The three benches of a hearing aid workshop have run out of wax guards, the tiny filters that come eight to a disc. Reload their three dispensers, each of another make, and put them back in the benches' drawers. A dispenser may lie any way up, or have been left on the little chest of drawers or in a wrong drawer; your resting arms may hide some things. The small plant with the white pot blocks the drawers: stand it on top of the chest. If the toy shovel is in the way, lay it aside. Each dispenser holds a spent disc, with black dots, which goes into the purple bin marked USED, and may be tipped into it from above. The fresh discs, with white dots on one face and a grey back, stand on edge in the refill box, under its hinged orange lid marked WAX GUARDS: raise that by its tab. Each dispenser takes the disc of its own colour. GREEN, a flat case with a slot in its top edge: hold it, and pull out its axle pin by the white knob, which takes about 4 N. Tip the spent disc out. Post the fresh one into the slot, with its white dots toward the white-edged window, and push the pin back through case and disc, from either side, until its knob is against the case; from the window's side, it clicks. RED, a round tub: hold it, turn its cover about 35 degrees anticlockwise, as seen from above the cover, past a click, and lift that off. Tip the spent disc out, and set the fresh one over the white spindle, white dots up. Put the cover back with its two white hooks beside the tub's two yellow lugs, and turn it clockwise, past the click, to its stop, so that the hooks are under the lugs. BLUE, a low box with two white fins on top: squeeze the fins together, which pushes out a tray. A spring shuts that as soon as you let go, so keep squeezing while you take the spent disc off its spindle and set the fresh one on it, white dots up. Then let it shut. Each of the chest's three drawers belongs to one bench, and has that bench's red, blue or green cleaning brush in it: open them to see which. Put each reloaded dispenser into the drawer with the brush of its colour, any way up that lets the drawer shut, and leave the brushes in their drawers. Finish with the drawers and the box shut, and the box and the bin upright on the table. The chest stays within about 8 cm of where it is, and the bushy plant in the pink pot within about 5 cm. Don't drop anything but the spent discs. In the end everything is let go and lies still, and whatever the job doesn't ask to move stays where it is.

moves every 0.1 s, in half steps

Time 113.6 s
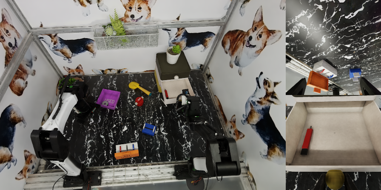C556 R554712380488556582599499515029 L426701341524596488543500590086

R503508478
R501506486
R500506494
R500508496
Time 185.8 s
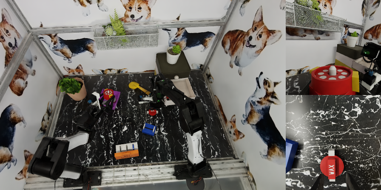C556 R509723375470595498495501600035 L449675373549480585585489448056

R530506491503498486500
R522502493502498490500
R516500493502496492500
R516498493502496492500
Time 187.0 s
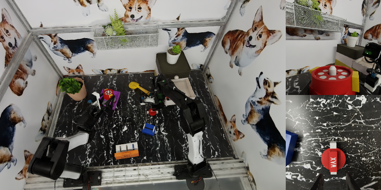C556 R513724374475597499494500600035 L449675373549480585585489448056

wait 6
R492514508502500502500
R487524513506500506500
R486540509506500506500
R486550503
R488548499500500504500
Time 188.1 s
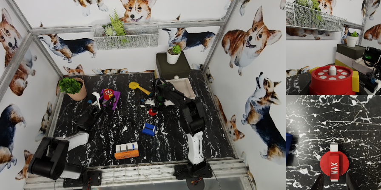C556 R513730373474597499494499600035 L449675373549480585585489448056

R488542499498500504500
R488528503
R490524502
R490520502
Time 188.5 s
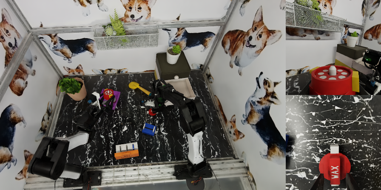C556 R513731373474597500494498600035 L449675373549480585585489448056

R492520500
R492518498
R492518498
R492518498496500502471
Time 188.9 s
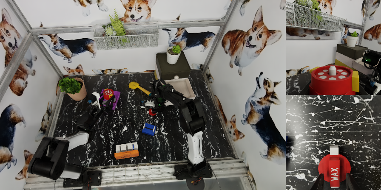C556 R512733373473596499493499600028 L449675373549480585585489448056

R494514498496500500471
R496506498498500500486
R498506500498500500492
R498506500498500500492
R498506500500500500492
R498504500
R498504500
R498506500
R498504500
R498504500
R498504500
R498504500
R498504500
R498504500
R498504500
R498504500
R498504500
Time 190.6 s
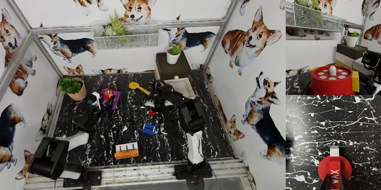C556 R512733373473596499494500600015 L449675373549480585585489448056

R498504500
R500476494498498500490
R503448486496496498490
R505440484496486498490
R505432486498478498490
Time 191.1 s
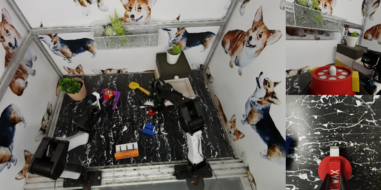C556 R512731373474596497492501600016 L449675373549480585585489448056

R511442482502460498490
R515454477502442496490
R515468473502430496490
R513470475502424496490
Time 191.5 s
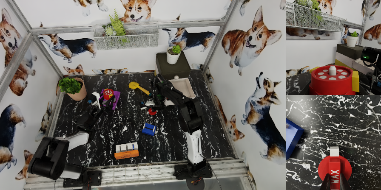C556 R512728371476597491468501595015 L449675373549480585585489448056

R509470478504436498490
R509468482504446498490
R506468494508464498490
R504468506510478500490
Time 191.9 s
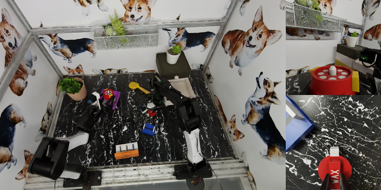C556 R511728370478597486447500585016 L449675373549480585585489448056

R508486504510488500490
R510504502508492498490
R512518499504494498490
R514522497502496496490
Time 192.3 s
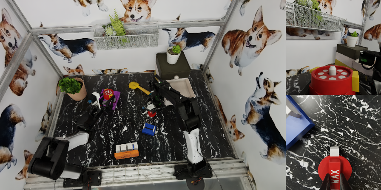C556 R511732370478597486445499584016 L449675373549480585585489448056

R512518497502496496490
R514512493502496496490
R514506493502496496490
R514504493500496496490
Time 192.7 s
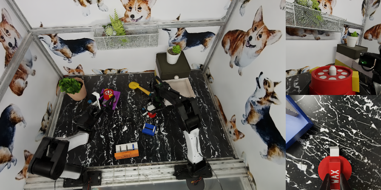C556 R511733370477596487445499584016 L449675373549480585585489448056

R514504495500496494490
R514504493500496494490
R514504495500496494490
R514504495500496494490
R514504495500496494490
R514504495500496494490
R514504495500496494490
R514504495500496494490
R514504495500496494490
R514504495500496494490
R514504495500496496490
R517504487498496494530
R521504481494494492530
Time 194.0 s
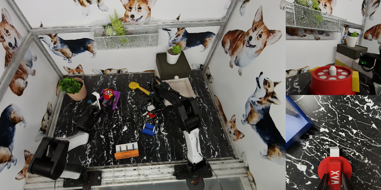C556 R511734370477596487445499584022 L449675373549480585585489448056

R525484481492494492522
R525456487494494492500
R520434493496494498500
R514414503502496504500
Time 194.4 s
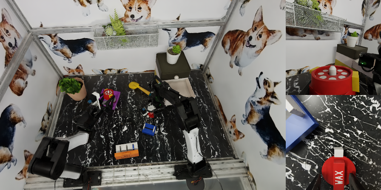C556 R512732369479596483444502583044 L449675373549480585585489448056

R504422502499496512500
R496436498493496518500
R498456496489498518491
R500474496487500515491
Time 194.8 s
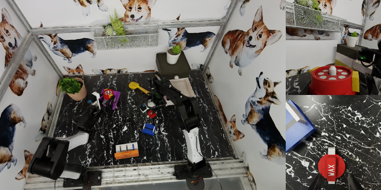C556 R509727371471594481443499582039 L449675373549480585585489448056

R506482490490500510495
R508478490494498506500
R510468492
R512468495
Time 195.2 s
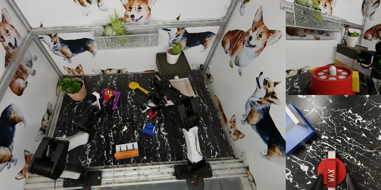C556 R508729370469592478443501582036 L449675373549480585585489448056

R514468495
R514468495
R512470497
R508472500
